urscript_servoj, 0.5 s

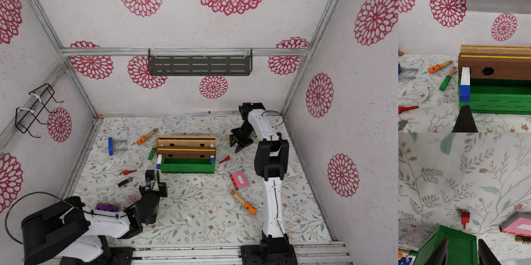R joints 3 143 133 -87 -17 61, 451 -230 74, -11 29 -95, -86 -51 -5, 38. L joints -57 85 15 55 -55 -13, 280 121 141, 99 -3 -13, -3 -100 0, 0. Camera -117 -51 881, 64 0 -77, -1 -100 -1
servoj([0.0502, 2.4915, 2.3215, -1.5185, -0.2984, 1.0718]) # right
rq_move(151) # right
servoj([-0.9990, 1.4781, 0.2664, 0.9551, -0.9570, -0.2216]) # left
rq_move(255) # left

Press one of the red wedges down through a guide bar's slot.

servoj([0.0604, 2.5227, 2.3556, -1.5594, -0.2974, 1.0841]) # right
rq_move(154) # right
